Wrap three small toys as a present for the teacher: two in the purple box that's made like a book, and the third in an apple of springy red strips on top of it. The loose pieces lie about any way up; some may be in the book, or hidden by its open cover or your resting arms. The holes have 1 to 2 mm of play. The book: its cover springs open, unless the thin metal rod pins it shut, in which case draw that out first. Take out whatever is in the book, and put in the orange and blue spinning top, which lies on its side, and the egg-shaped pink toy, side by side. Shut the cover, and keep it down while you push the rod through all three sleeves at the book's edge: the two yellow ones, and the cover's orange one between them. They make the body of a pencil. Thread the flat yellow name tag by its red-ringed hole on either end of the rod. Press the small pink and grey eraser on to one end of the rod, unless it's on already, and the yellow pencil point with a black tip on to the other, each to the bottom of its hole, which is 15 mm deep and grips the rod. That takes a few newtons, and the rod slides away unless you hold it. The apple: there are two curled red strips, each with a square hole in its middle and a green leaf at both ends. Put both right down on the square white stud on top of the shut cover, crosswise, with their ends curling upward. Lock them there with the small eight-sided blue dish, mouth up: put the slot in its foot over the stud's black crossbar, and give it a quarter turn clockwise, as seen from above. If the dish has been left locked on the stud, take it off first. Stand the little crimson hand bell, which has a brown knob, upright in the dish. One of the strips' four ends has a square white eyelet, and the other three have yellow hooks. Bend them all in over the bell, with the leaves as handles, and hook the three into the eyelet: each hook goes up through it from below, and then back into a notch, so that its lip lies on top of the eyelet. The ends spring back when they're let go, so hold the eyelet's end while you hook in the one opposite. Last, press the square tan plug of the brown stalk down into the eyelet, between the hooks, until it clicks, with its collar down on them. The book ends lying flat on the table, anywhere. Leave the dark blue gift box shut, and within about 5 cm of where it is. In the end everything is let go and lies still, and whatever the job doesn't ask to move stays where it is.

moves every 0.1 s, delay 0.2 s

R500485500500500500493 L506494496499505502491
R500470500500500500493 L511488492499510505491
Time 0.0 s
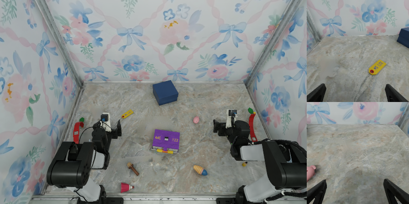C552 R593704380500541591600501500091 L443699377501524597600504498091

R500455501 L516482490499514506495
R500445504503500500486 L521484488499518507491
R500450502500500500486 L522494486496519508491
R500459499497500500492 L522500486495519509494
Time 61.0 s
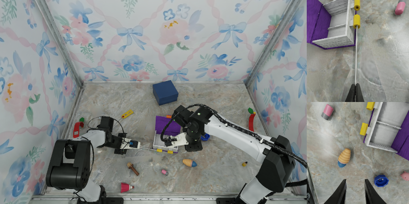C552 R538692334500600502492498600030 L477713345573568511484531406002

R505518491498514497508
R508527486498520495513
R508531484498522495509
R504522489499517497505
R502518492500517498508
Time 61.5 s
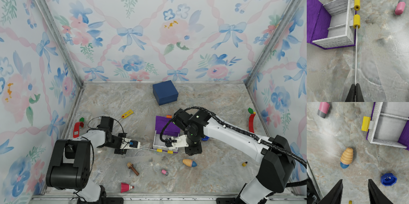C552 R540698331505600499506501600044 L477713345573568511484531406002

R501517494500516498508
R503519491500515498500
R503516492499511498500
R503515493499509498500
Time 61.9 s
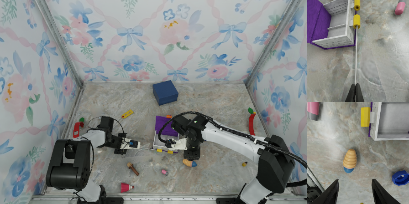C552 R541702329506600499522500598052 L477713345573568511484531406002

R501513494499508498500
R502514492499508498500
R503515491499508497500
R504515491498508497500
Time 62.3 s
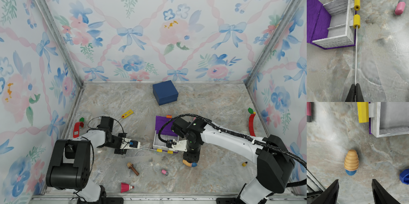C552 R542704328507600498530500595052 L477713345573568511484531406002

R503514492498507497500
R503512494498505498500
R502511494498503498500
R502510495498502498500
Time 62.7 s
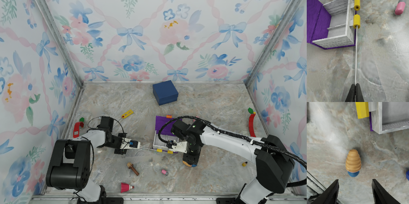C552 R542706327508600497537500593052 L477713345573568511484531406002

R502509495
R502509494
R502509494498500498500
R502508495
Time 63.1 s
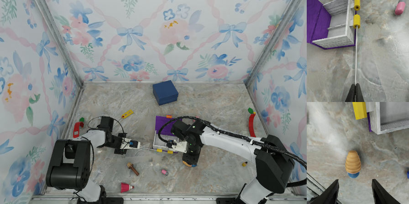C552 R542707327508600497538499592052 L477713345573568511484531406002

R501506497
R500504499
R500502499
hold
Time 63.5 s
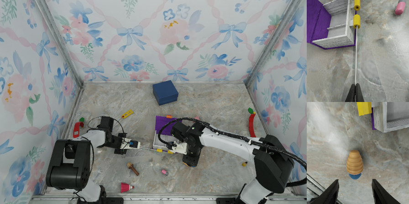C552 R542709326509600497538500593052 L477713345573568511484531406002

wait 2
R501509499
R502516499500500501500
R502517499
R500515502
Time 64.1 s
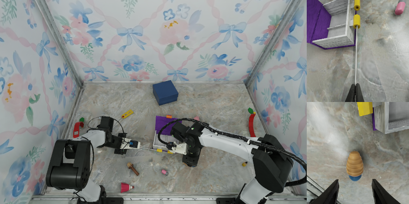C552 R543711325509599496538500593052 L477713345573568511484531406002

R497512504501500503500
R497511504501500503500
R498509503
R498508503
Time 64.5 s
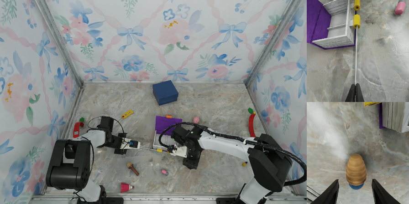C552 R544716325509600496538500593052 L477713345573568511484531406002

R499508503
R499509502
R500510501
R499506502
